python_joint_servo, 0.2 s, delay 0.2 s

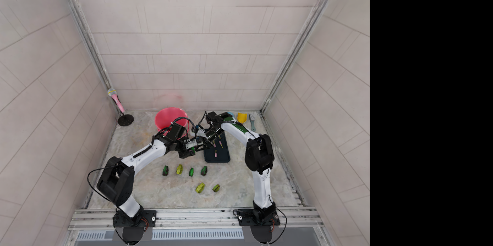R joints 25 124 107 -75 -54 -64, 316 -8 149, -36 72 -59, -91 -14 38, 26. L joints -34 93 67 -29 23 39, 306 17 145, 23 -63 -75, 97 19 13, 51. Camera -127 66 892, 65 -1 -76, -1 -100 0
right.servo_j([0.435, 2.157, 1.860, -1.311, -0.939, -1.124])
right.gripper.move(0.026)
left.servo_j([-0.587, 1.615, 1.173, -0.502, 0.400, 0.688])
left.gripper.move(0.051)

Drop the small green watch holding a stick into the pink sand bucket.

right.servo_j([0.396, 2.153, 1.854, -1.359, -0.932, -1.200])
right.gripper.move(0.027)
left.servo_j([-0.581, 1.608, 1.165, -0.516, 0.416, 0.702])
left.gripper.move(0.041)
